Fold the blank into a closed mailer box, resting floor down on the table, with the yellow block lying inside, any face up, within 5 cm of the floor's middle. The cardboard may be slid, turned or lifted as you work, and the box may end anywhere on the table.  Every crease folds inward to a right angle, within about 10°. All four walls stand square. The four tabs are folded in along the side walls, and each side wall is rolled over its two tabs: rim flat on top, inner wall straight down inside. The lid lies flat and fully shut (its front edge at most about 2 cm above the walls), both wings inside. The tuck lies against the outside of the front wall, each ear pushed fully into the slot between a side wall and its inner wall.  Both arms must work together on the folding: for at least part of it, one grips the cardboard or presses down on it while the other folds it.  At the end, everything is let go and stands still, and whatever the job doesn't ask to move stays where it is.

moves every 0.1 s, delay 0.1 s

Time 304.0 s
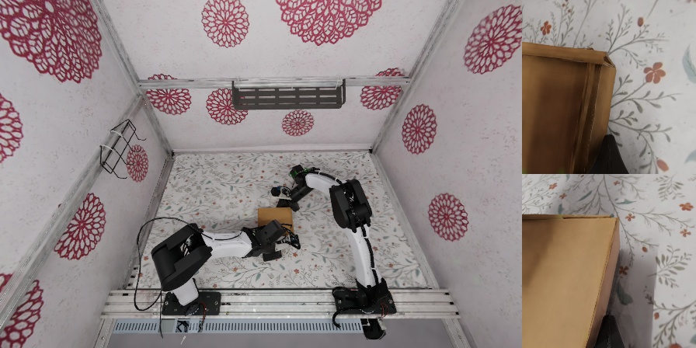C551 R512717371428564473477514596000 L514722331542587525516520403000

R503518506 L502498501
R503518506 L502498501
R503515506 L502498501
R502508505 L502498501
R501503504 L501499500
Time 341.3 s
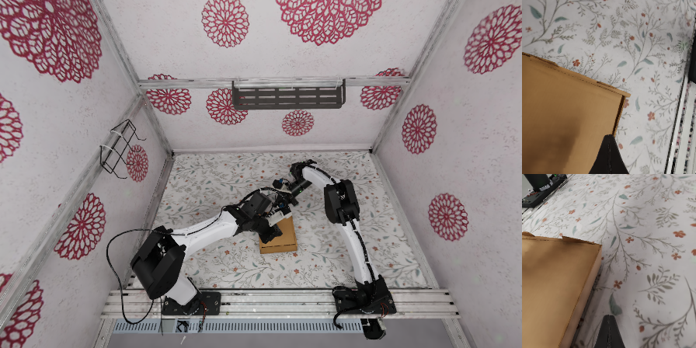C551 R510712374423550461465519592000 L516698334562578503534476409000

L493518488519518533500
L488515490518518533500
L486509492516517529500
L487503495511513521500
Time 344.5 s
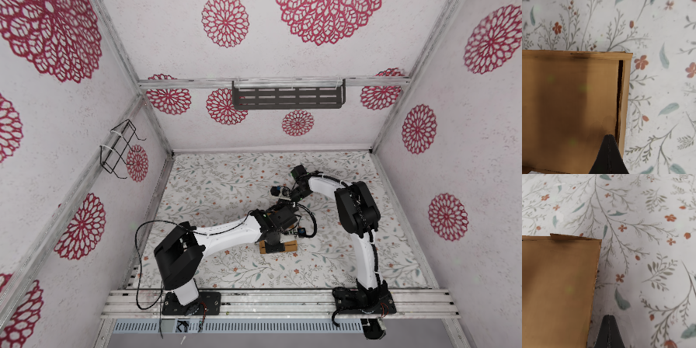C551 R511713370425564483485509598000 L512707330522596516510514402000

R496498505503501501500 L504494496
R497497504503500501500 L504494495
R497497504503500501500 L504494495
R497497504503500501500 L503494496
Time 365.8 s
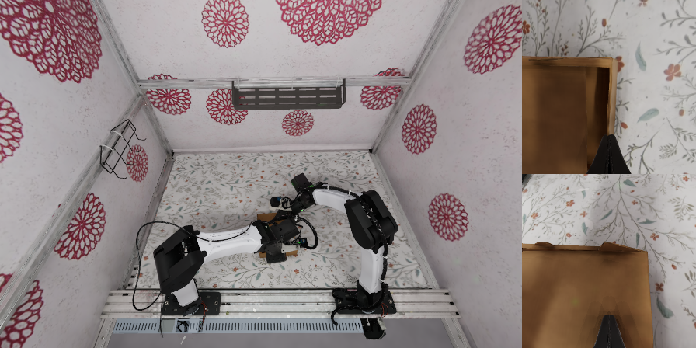C551 R511709356427566485486507599000 L514712323524596515509513401002

R495475525502499504500 L500501502
R495476529502499506500 L500501502
R496483529501499507500 L500500503
R495487526501498507500 L500501503
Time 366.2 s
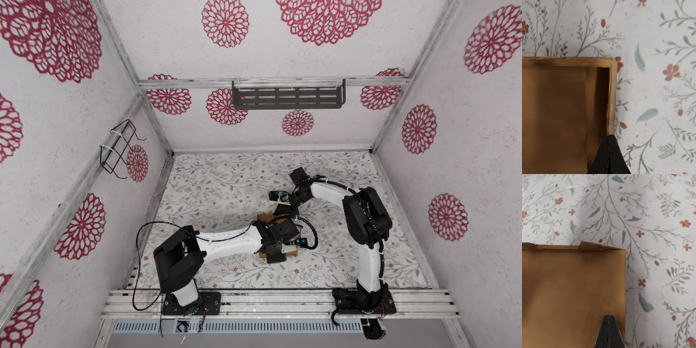C551 R511708363429569486488507599000 L514712323524596515509513401002

R494489522501498507500 L500500503
R493487518501497507500 L500501503
R493486513502498508500 L500501503
R493486509503498508500 L500500503
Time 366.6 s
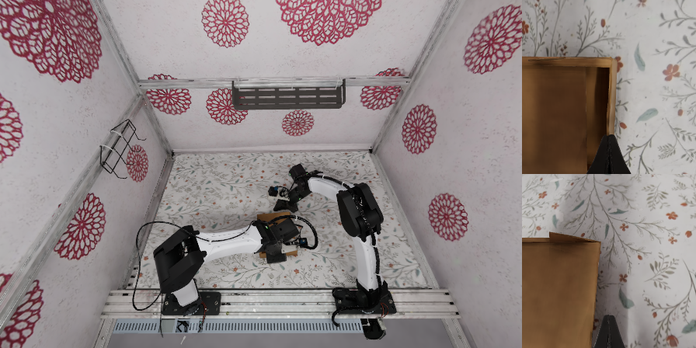C551 R511711369429569485488509599000 L514712323524596514509513401002

R494487506502498508500 L500501503
R494489506502498508500 L500501503
R494492506502498508500 L500501503
R494491506503498509500 L500500503
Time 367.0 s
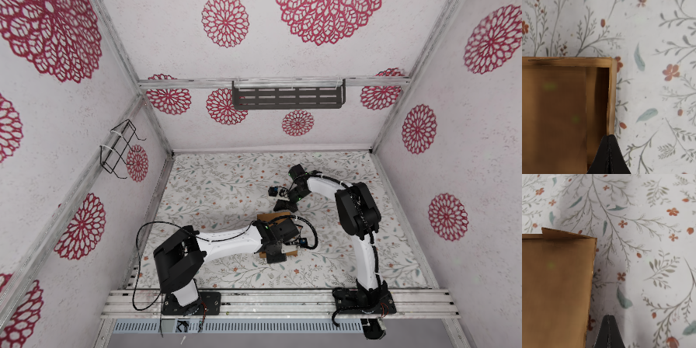C551 R511713369430569484487510599000 L514712323524596514509512401002

R493488507503499509500 L500500503
R494486506503499509500 L500500503
R494485506503499509500 L500500503
R494484505502499508500 L500500503
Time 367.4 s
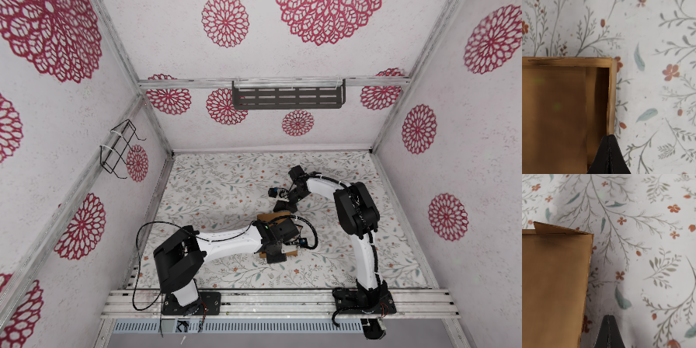C551 R511715370430569485487509599000 L514712323524596514509512401002

R494483505502499508500 L500500503
R494483505502499508500 L500500503
R494483505502499508500 L500500503
R494483505502499508500 L500501503
R494483504502499508500 L500500503
R494483505502499508500 L500500503
R494484504502499508500 L500500502
R494484503501499508500 L500500502
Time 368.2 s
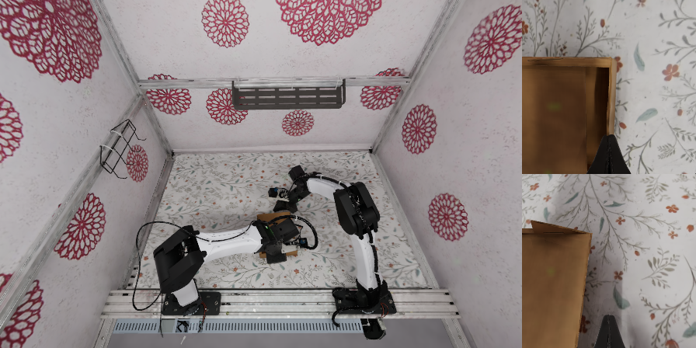C551 R511715370429569485487508599000 L514712323524596514509512401002

R494484503501498508500 L500500503
R494484502501498507500 L500501503
R494484502501498507500 L500500503
R494484502500498507500 L500500503
R494484502500499507500 L500500503
R494484502501499508500 L500500503
R494483502501499508500 L500500503
R494483502500499507500 L500500503
R494484501500499507500 L500500503
R494484501500499507500 L500500503
R496476499500499507500 L500500503
R497468497500498507500 L500500503
R498460495500498507500 L500500503
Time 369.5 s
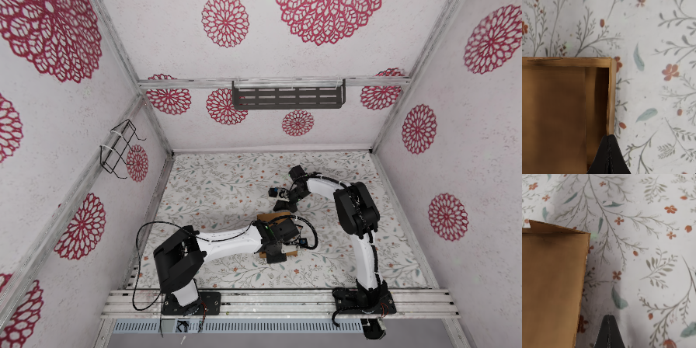C551 R511715371429569486487507599000 L514712323524596514509512401002

R498452495501498508500 L500500503
R500448497502505507520 L500500503
R503446499503512506520 L500501503
R506450499502518503513 L500500503
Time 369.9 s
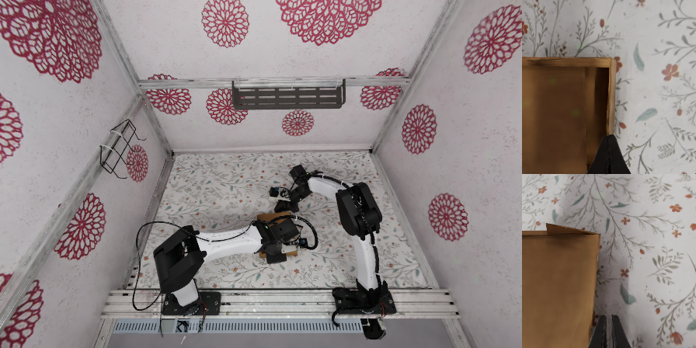C551 R512711369430570485489510599012 L514712323524596514509512401002

R508459499500522501500 L500500503
R508465504500524500500 L500500503
R508467505501525500500 L500500503
R508466506502525500500 L500500503
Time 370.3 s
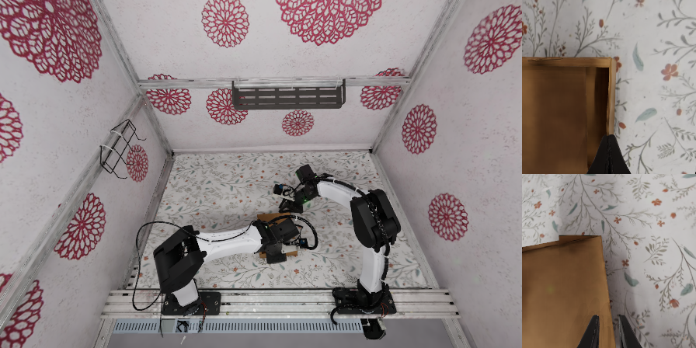C551 R517705366432573497510513599019 L514712323524596514509512401002

R507464506502524500500 L500501503
R504468504502525499506 L500500503
R502473500502526499506 L500501503
R500478495501527498500 L500500503
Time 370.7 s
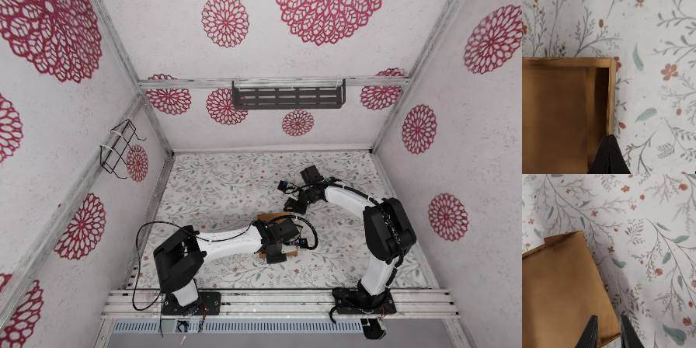C551 R522701365439578512535513593023 L514712323524596514509512401002

R499479495501528498500 L500500503
R500478498503529498500 L500500503
R501478499503530499500 L500500503
R502478498503530499500 L500500503
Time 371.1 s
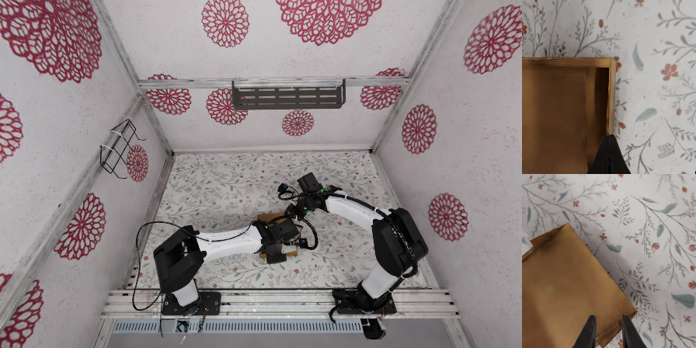C551 R523702361452584523559512580024 L514712323524596514509512401002

R502478498503530499500 L500500503
R503479497503530499500 L500500503
R505481495501530498500 L500500503
R506483493500531498500 L500500503
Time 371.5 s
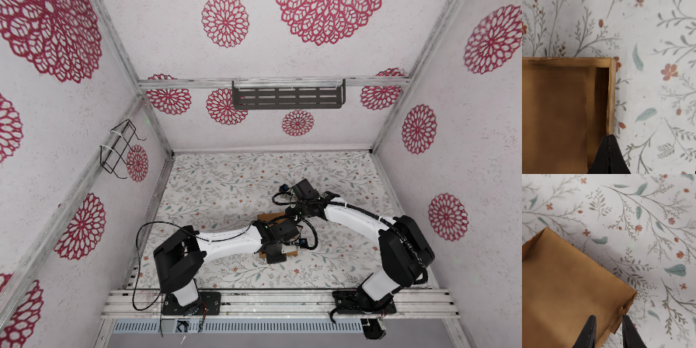C551 R524701358466588534579506561024 L514712323524596514509512401002

R507483492500531497500 L500500503
R506481492501531498500 L500500503
R505478494502531498500 L500500502
R502478499503523501500 L500500502
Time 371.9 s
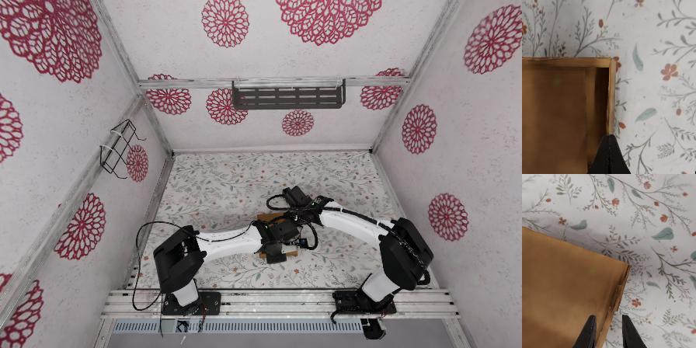C551 R527702353485591538593500537024 L514712323524596514509512401002

R500480503504515502500 L500500502
R499484505504509503500 L500500502
R496485505503505504500 L500500502
R493485505504502505500
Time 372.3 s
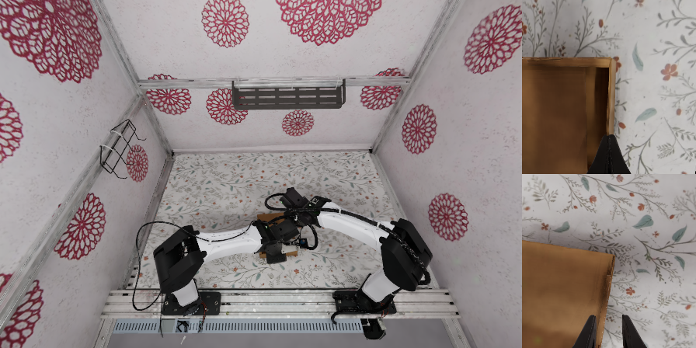C551 R529701352494591540597497523024 L514712323524596514509512401002

R492485505504501505500
R491485505504501505500
R491485505504500505500
R491485505504500505500
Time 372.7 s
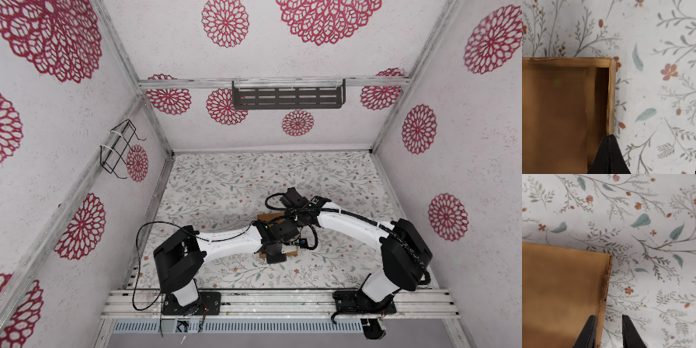C551 R530701352495591540598497521024 L514712323524596514509512401002

R491485505503500505500
R491485505504500505500
R491484505504500505500
R491485505504500505500
R491485505504500505500 L500501501501500500514
R491485505503500505500 L500501501501500500508
R491485505503500505500 L500500501501500500505
R491485505503500505500 L503494501
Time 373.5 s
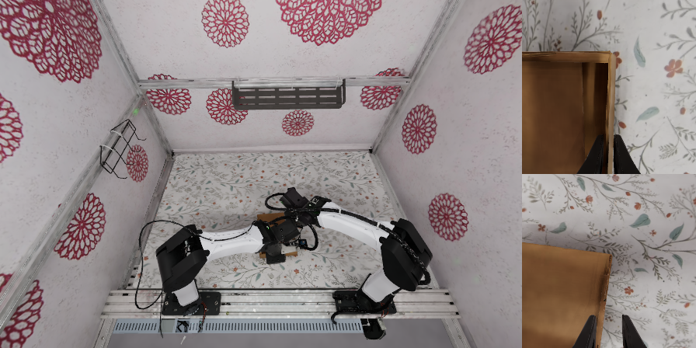C551 R530701352495591540598497521024 L513714323521597513508512401011

R490484505504500505500 L505491501501500496500
R490484505504500505500 L505491501501500496500
R491486504503500505500 L506491501501501496500
R492487503503499504500 L503491501500501490500
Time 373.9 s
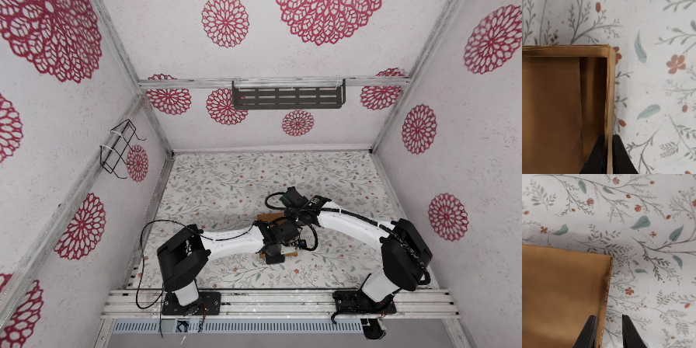C551 R529700353494591541598497521024 L512714322519597513508512401010

R492488503503499504500 L501490501500501484500
R492488503503499504500 L500489499499501479500
R492487503503499504500 L504479503500501473500
R492488503503499504500 L512475505501502470500
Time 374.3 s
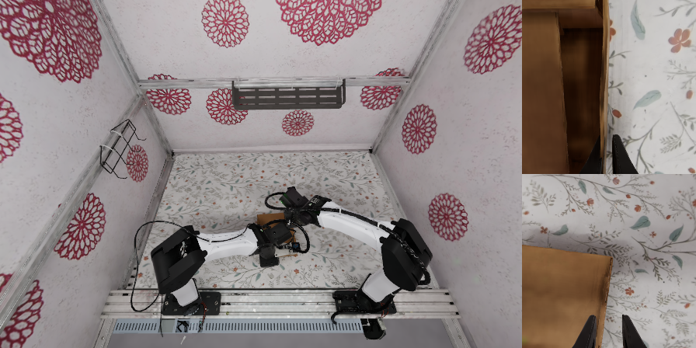C551 R529700353494591541598497521024 L506718321522597510510508401010

R492488503503499504500 L515477505501503471500
R492488503503499504500 L518479505501504476500
R492488503503499504500 L517479505502505477500
R492488503503499504500 L514480505502505476500
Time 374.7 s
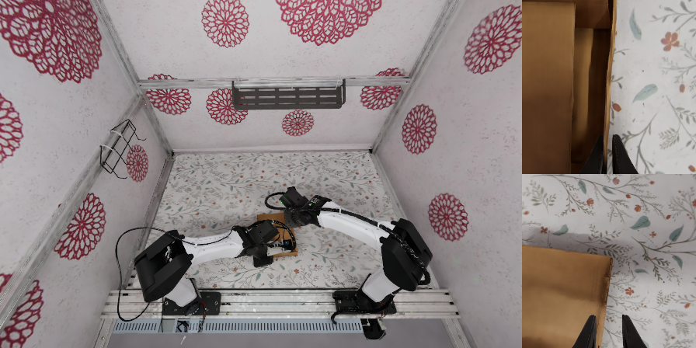C551 R529700353494591541598497521024 L505718320538592507511503401010

R493488503503499504500 L512480504502504479500
R494490503502500504500 L512480504503503483500
R496492502502500503500 L513481503503503487500
R497493501502500503500 L512482504504503489500
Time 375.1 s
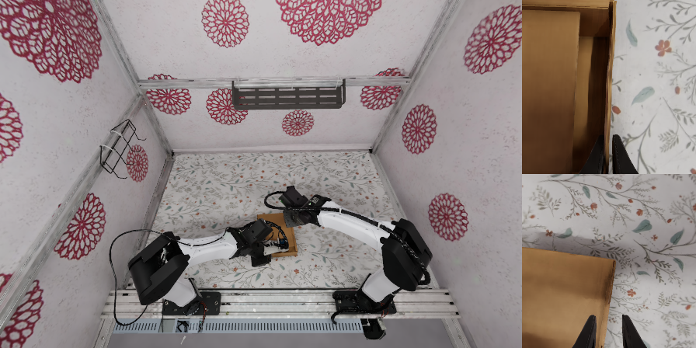C551 R528699353493591541598498521024 L506718321547588505510500401010

R497494501502500503500 L512482504504502489500
R497494501501500503500 L511482505504502490495
R497493501502500503500 L511482505504501490495
R497494501502500503500 L510482504503501491495
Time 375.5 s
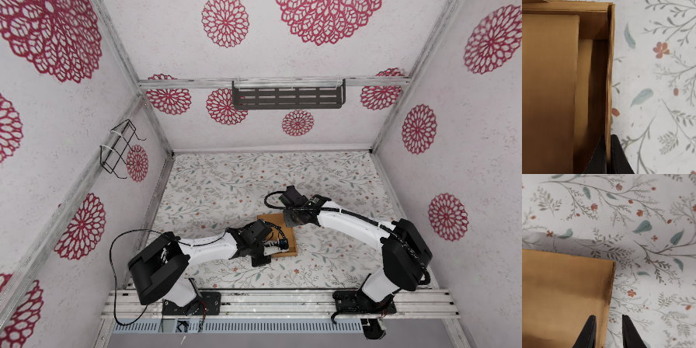C551 R528699353493591542598498521024 L506718320548587505509500400004

R497494501 L510482504503501491500
R497494501 L510482504503501491500
R497494501 L510482504503501491500
R498494501 L510482504503501491498
R498495500 L510482504503501491498
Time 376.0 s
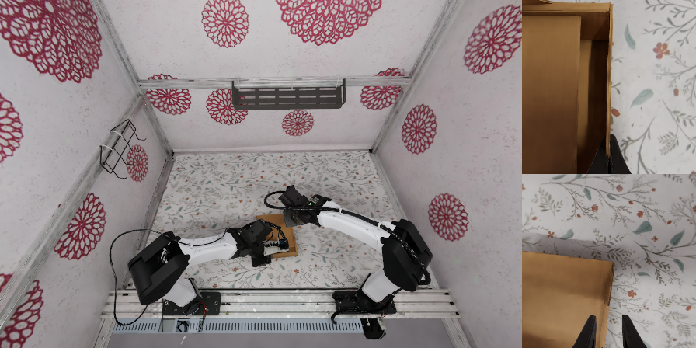C551 R528698354492590542598498521024 L506718321549587505509500400002

R499497500 L510483504503501491498
L510484504503501492498
L508489503502501494498
L506493503502501496498
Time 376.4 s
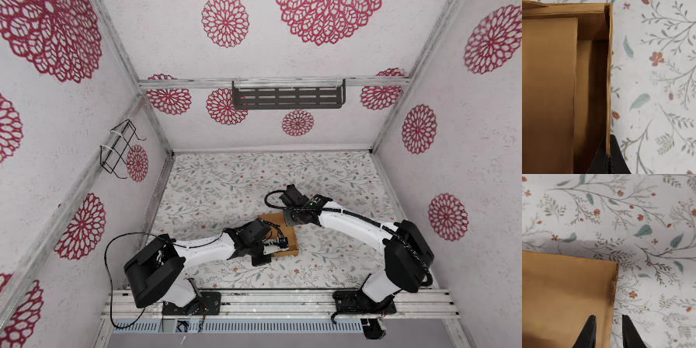C551 R528697354491590543598500521024 L507716321552585506509501400002

L506494503502501496498
L506494503502501496498
L506494503502501496498
L505494502502501497498
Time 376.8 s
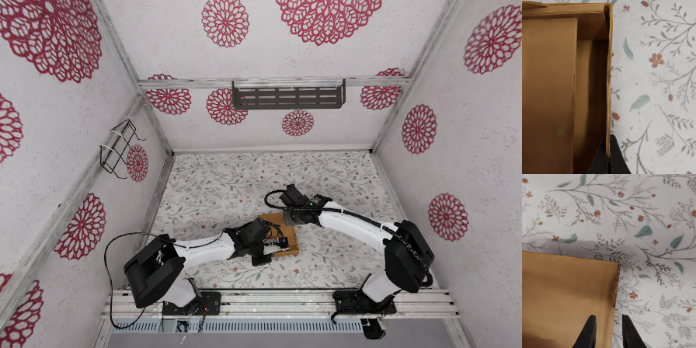C551 R527697354491589544598500521024 L507715321553585506509501400002

R500501498 L505494502502501497498
R501502498 L505494502502501497498
R501502499 L505494502502501497498
R501502499 L505494502502501497498
R501502499 L505494502502501497498
R501502499 L505494502502501497498
R501502499 L504496502
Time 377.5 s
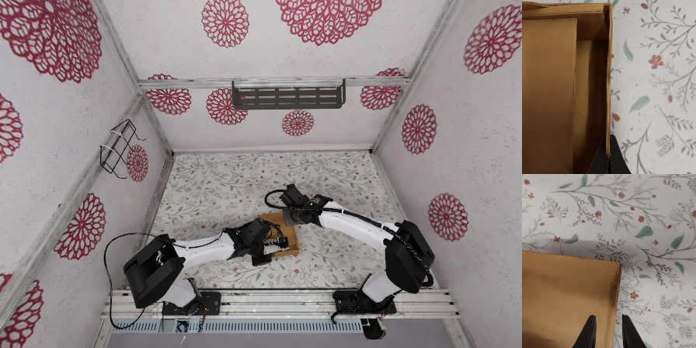C551 R527697354490589544598500521024 L508715321554584506509502400002

R501502499 L503497502
R501502499 L501499501
R501502499
hold
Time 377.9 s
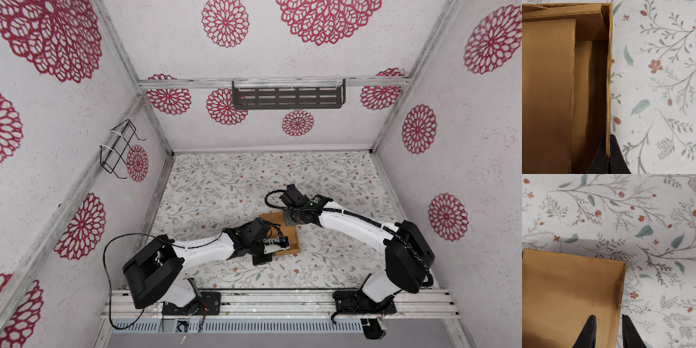C551 R527697354490590543598500521024 L509714321555583507508503400002

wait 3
L500502500499500501498
L499505500499500503498
L499507500499500504498
L498509500498500506498
L498510500498500507498
L498511500498500507498
L498510500498500508498
L498510500498500508498
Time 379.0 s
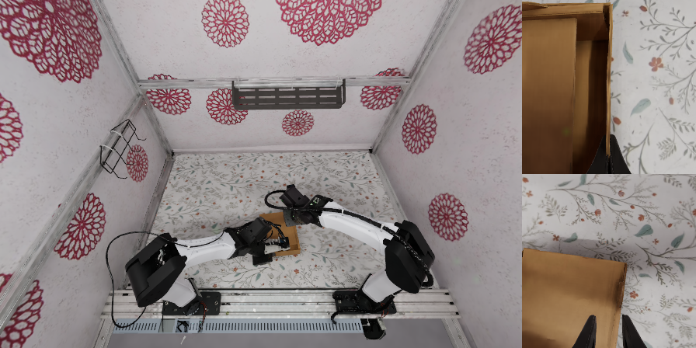C551 R527697354490590543598500521024 L509715321554584505507502400002

L498510501498499508498
L497510501499499508498
L497509501499499507498
L497508501499499507498
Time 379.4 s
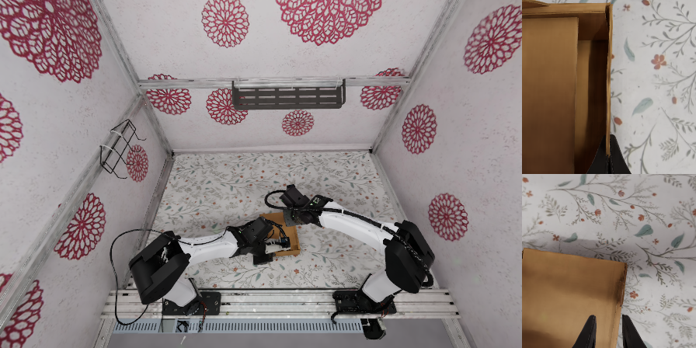C551 R527697354490590543598500521024 L509716322552585504507501400002

L497507500499499506514
L497506500499499506511
L497506500499499506508
L496507500499499506500
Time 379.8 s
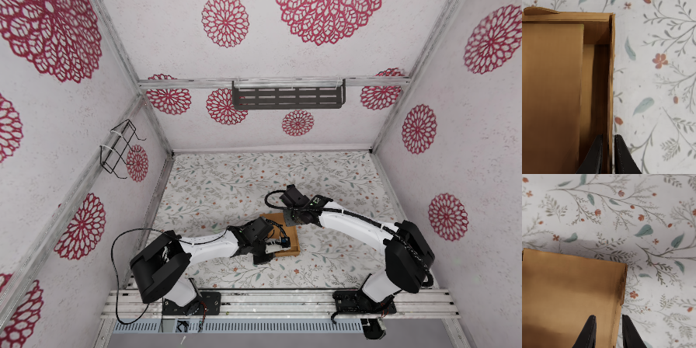C551 R527697354490590543598500521024 L509716322551586504507501400013

L496507500499499506500
L495508499499499506500
L495508499499499506500
L495508499499499506500
L497506499499499506500
L499504499499499506500
L501502499499499505500
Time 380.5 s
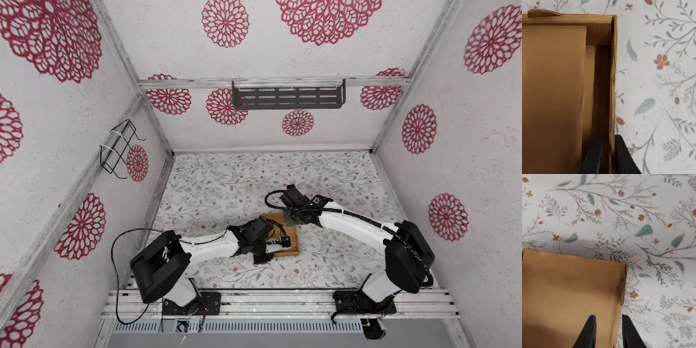C551 R527697354490590543598500521024 L509716322551586505507502400013

L503500499498499505500
L502501498498499505500
L502500498498499505500
L501502497498498505500
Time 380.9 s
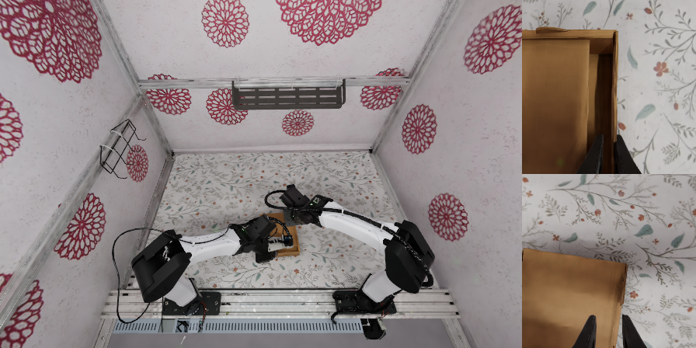C551 R527697354490590543598500521024 L511714323551586506506503400013

L501503497497498505500
L502503497497498505500
L502503498497498505500
L502503498498498505500
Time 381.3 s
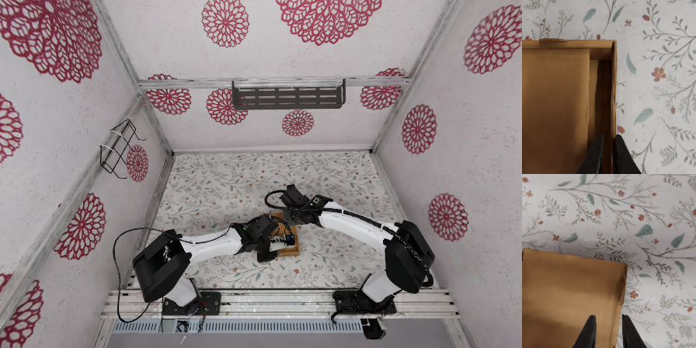C551 R527697354490590543598500521024 L512713323551586505506503400013

L502503498498498505500
L500505497498498505500
L498506498498498505500
L497507498498498505500
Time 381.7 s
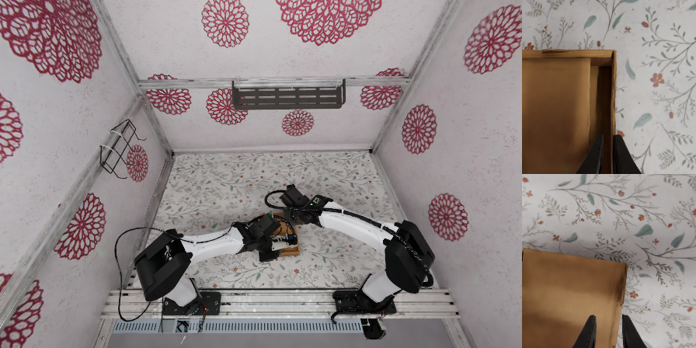C551 R527697354490590543598500521024 L514712323550586505506503400013

L497507498498498505500
L497507498498498504500
L498506498498498504500
L497507498498498504500
L497506498498498504500
L498506498498498504500
L498506498498498504500
L497506498498498504500
L498506498498498504500
L498506498498498504500
L498507498498499504500
L498507498498499504500
L499507498498499504500
L499508498498500504500
L499507498498500504500
L500507498498500504500
L500505498498500504500
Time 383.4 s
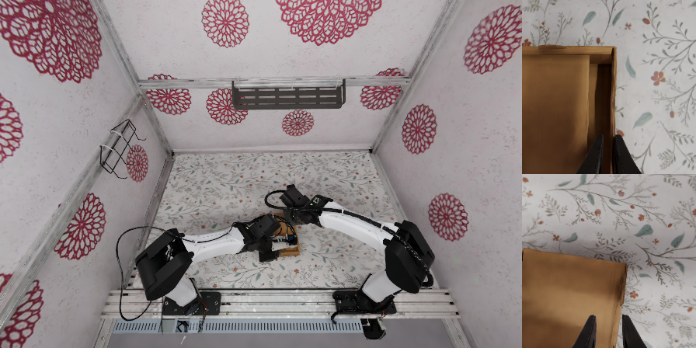C551 R527697354490590543598500521024 L513713323549587505506502400013

L500505498498500504500
L499505497498500504500
L498506497498500504500
L498506497498500503495
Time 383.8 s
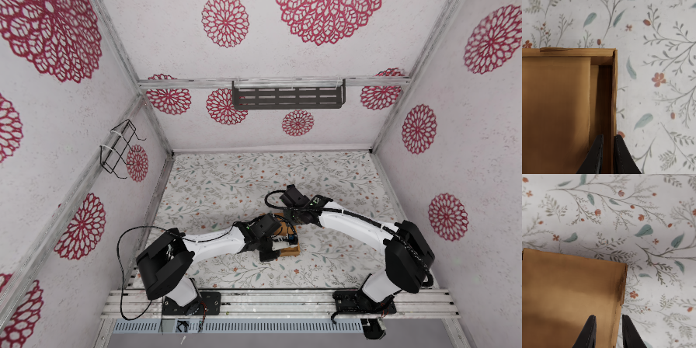C551 R527697354491590543598500521024 L514712323549587505506502400013

L498506497498500503495
L498506497498500504494
L498506497498500504495
L498506497498500504500
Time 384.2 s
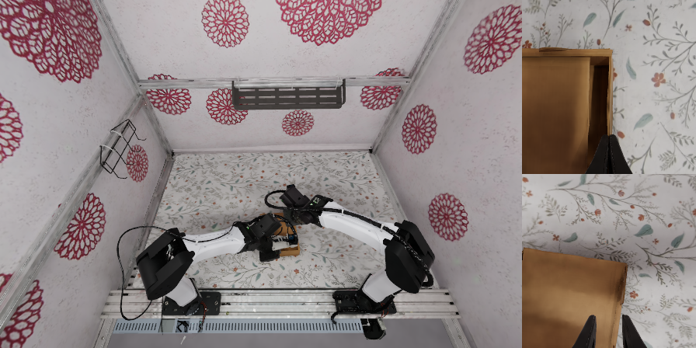C551 R527697354491590543598500521024 L514712323549587505506502400003

L498506497498500504500
L498506497498500504500
L498506497499500503500
L497506497499500503504
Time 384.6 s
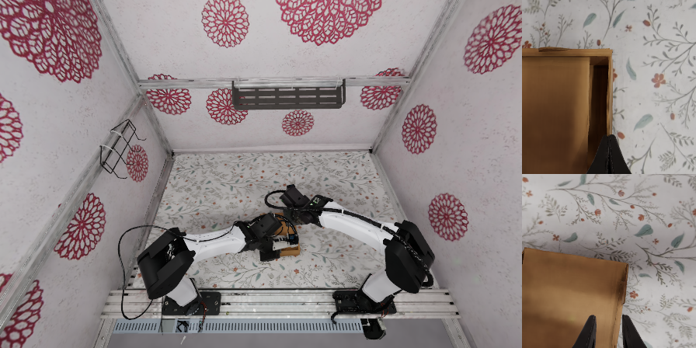C551 R527697354491590543598500521024 L514712323549587505506502400003

L496506497
L497506497
L497506497
L497506497
L497506497
L496506497
L496506497
L496506497
L496506497
L496506497
L496506497
L496505497
R504505500502505499500 L496505498
R513515499508514498500 L496505498
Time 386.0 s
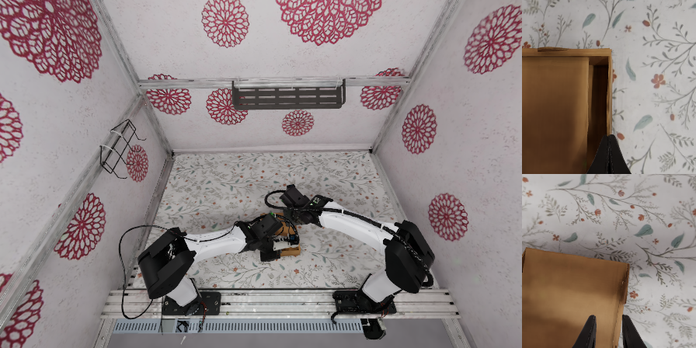C551 R527697354491590543598500521024 L514712323549587505506502400002

R519520498511518497500 L496505498
R516513501510515498500 L496505498
R507496509510511502500 L496505498
R500486514510507504500 L496505498
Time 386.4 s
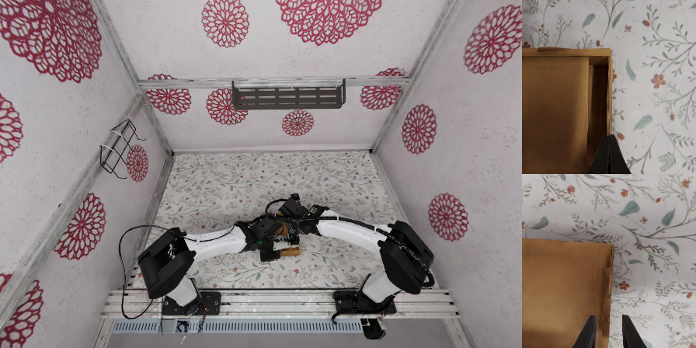C551 R532705350501589545599494510024 L514712323549587505506502400002

R499488511508505503500 L496505498
R500490508506503502500 L496505498
R500491507505503502500 L496505498
R500492506505502502500 L496505498
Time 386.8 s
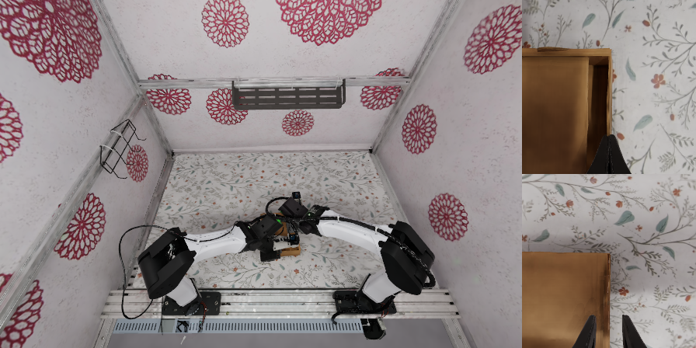C551 R532704352501587549600495507024 L514712323549587505506502400002

R500492506505502502500 L496505498
R500492506505502502500 L496505498
R500492506505502502500 L496505498
R501492505505502501500 L496505498
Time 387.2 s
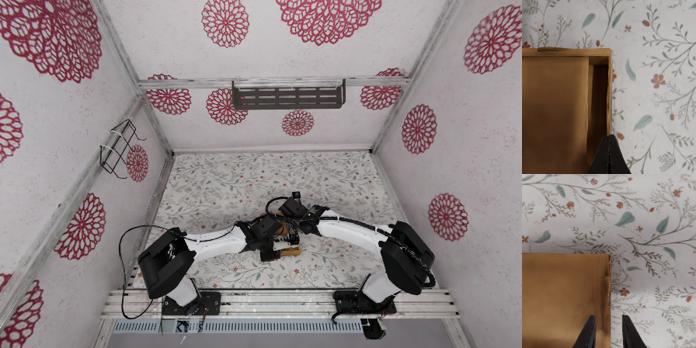C551 R532704352501587549600496507024 L514712323549587505506502400002

R501494504504502501500 L496505498
R501496503503501500500 L496505498
R501496503 L496505498
R501497503 L496505498
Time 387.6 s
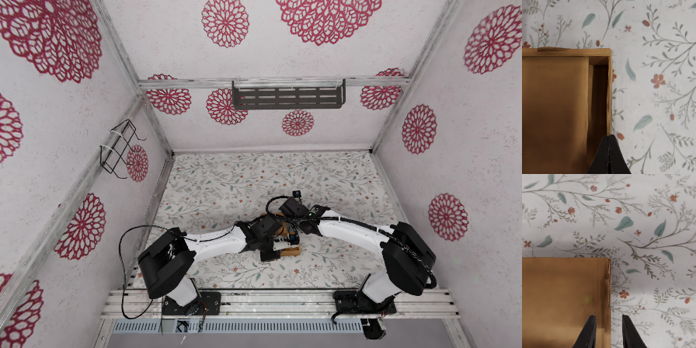C551 R532703353501586551600496506024 L514712323549587505506502400002

R501497503 L496505498
R501497502 L496505498
R501497502 L496505498
R501497502 L496505498
R501497502 L496505498
R501497502 L496505498
R500497502 L496505498
R500498502 L496505498
L496505498
L496505498
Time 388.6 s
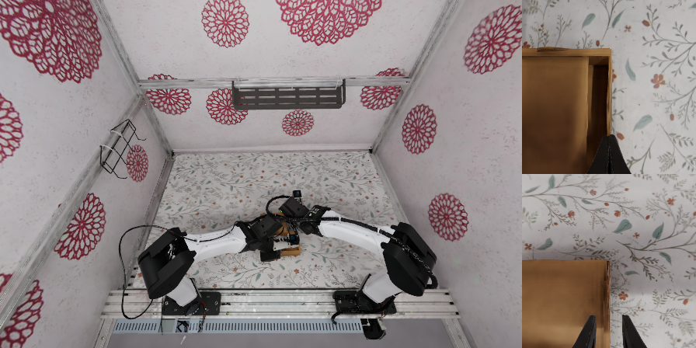C551 R532702353501585552600496505024 L514712323549587505506502400002

L496505498
R500503502500501501500 L498502499499500501500
R499507503 L499499499500500500500
R499511504
R499513505
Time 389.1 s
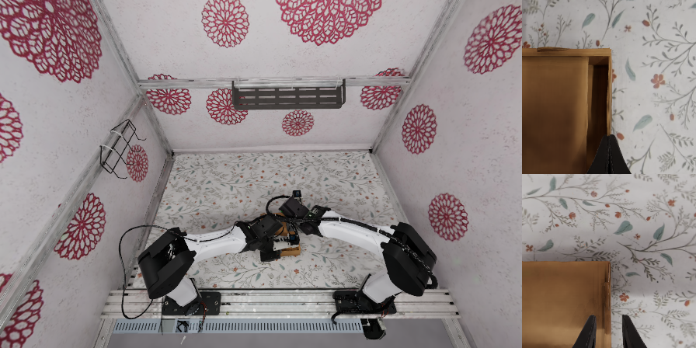C551 R532703353500585553600497505024 L514712323549587505506502400002

R499513505499502500500
R499514505
R500514505
R501515505
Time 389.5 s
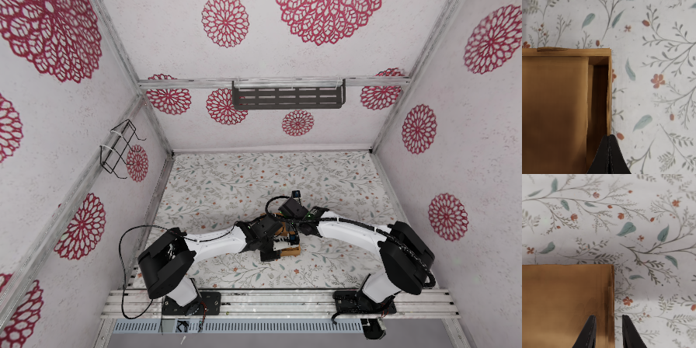C551 R531704354499584554600498505024 L514712323549587505506502400002

R502515505
R503513504
R504511504
R503509503498501498495
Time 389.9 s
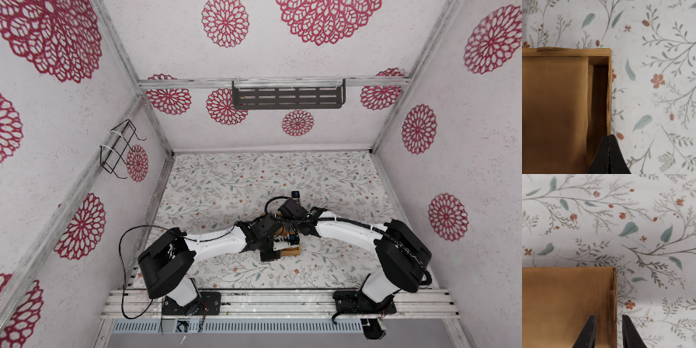C551 R530706355499584554600498505024 L514712323549587505506502400002

R503509502498501498495
R503510502498501498492
R504509502498501498492
R504509502498501498492
